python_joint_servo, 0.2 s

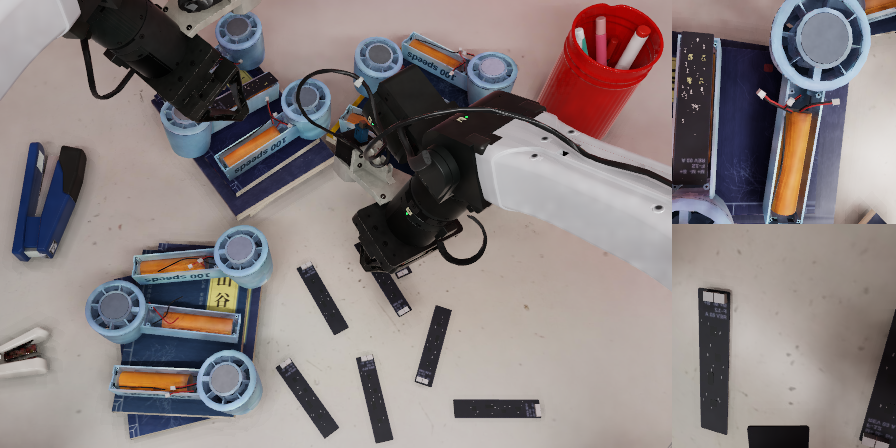R joints 35 105 73 -49 -17 3, 275 -58 64, -4 34 -94, 53 -79 -31, 18. L joints -17 119 113 -68 21 26, 425 112 163, 14 -42 -89, -73 -65 19, 74. Camera -2 -3 711, 44 -2 -90, -2 -100 1
right.servo_j([0.607, 1.826, 1.273, -0.847, -0.303, 0.059])
right.gripper.move(0.018)
left.servo_j([-0.300, 2.076, 1.975, -1.186, 0.366, 0.454])
left.gripper.move(0.074)

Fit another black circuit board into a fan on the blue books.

right.servo_j([0.534, 1.720, 1.226, -0.788, -0.533, 0.048])
right.gripper.move(0.000)
left.servo_j([-0.275, 1.931, 1.739, -1.039, 0.591, 0.342])
